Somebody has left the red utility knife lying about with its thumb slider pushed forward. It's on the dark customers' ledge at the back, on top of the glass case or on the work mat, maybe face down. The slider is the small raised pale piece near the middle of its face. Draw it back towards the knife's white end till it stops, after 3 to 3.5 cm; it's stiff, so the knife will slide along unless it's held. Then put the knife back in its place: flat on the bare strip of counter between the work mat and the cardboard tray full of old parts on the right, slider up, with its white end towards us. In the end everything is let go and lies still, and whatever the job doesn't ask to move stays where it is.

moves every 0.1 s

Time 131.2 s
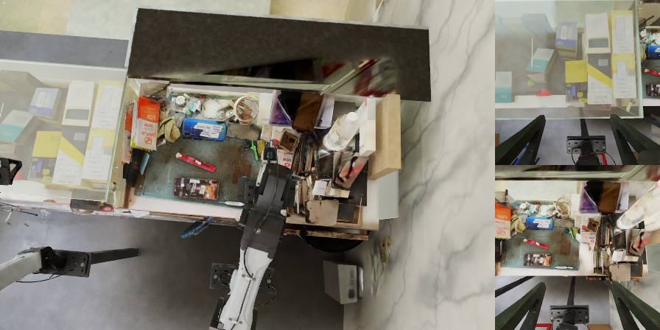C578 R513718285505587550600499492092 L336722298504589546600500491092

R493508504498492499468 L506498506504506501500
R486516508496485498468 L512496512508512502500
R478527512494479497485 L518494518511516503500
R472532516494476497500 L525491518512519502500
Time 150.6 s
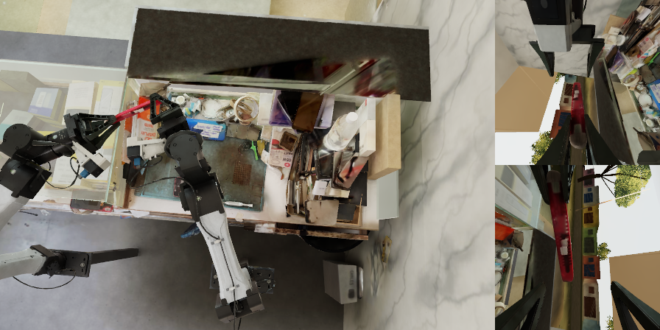C578 R449685324448515584499401517091 L423691318591502542506598482019

R514516475499492496500 L501501498480502492490
R513522475498489496500 L501501498460501483490
R504527490498487496500 L501500498445501476490
R495529503500485496500 L501500498437501473490
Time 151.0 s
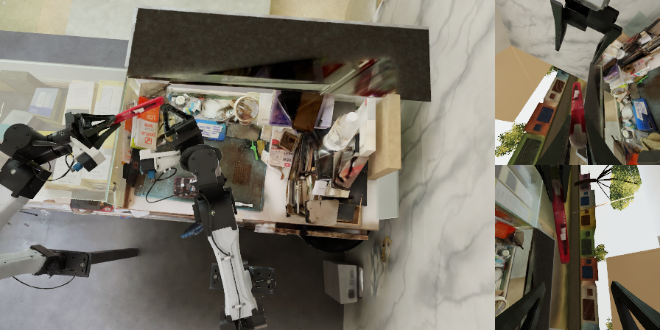C578 R456683318444510582501401513092 L423692318591503542521584450019

R483532514499485496500 L501500498434501471490
R475537521497485496500 L501499498432501470490
R472538524497485496500 L501499498431501470490
R473533522498486496500 L501499498433501471490
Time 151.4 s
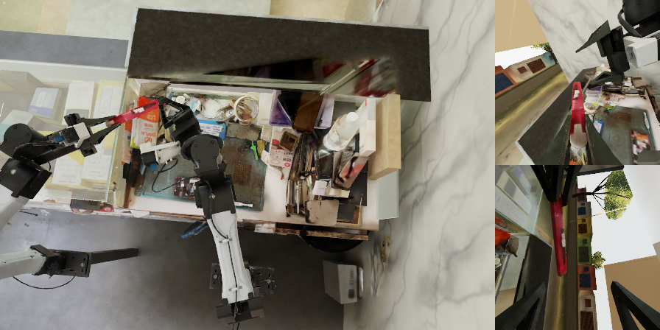C578 R451687325436507576502401511092 L423692318590503543540528413019

R479525513498488496500 L501499498450501478490
R480518510499491496500 L501498498470501486490
R480512508500492496500 L501498498485502493490
R480513508500493496500 L501498498493502496490
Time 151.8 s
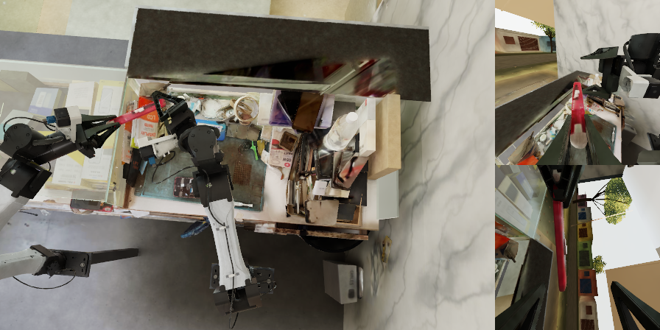C578 R448688328432507573501401511092 L423693318590504543543492410019

R482517509499494496500 L501498498497502498490
R483518509498495496500 L501498498
R484517509499496496500 L501498498
R485516508499496496500 L501498498
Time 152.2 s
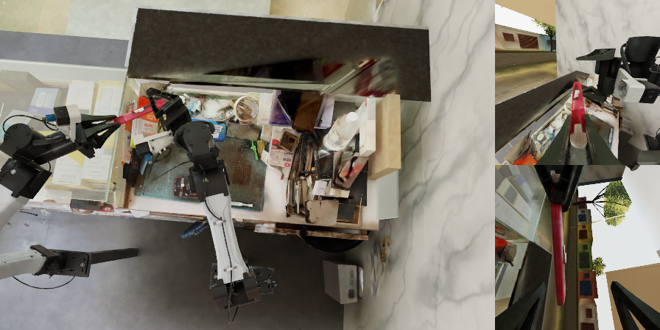C578 R444689330430507572501401511092 L423693318590504543543489410019

R491516505498497496500 L501498498
R496516503498498496500 L501498498
R496516502498498496500 L501498498
R496516502498498496500
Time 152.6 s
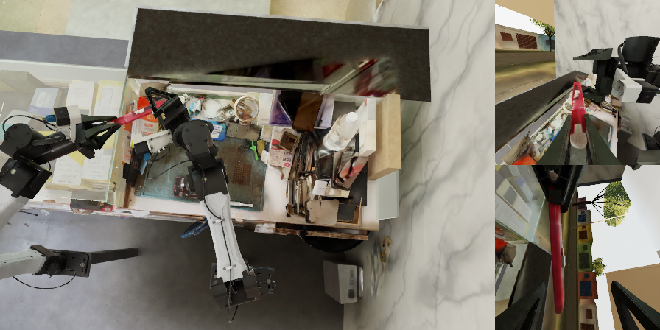C578 R444689330430507571501401511092 L423693317591504541541489410019

R496516502498498496500
R496516502499498496500
R496516502499498496500 L500498501
R496516502499498496500 L500498501
R496516502499498496500
R497516502499498496500 L500498501
R497516502499498496500 L499498501
R497516502499498496500 L500498501
R497516502499498496500
R497516502499498496500
